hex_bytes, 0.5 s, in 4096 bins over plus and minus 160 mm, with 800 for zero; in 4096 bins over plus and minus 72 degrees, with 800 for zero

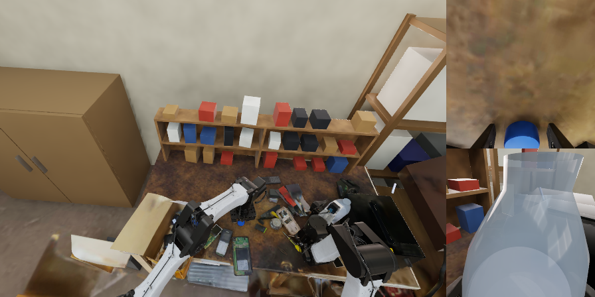R 476 764 406, 82 1 57, 57 -2 -82, 95. L 103 867 413, 0 100 0, 99 0 14, 51. Camera 881, 2 72 70, 100 -3 0

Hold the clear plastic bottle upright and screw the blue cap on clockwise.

8017FC7FE8008008000007FD7FB8008008008007A3
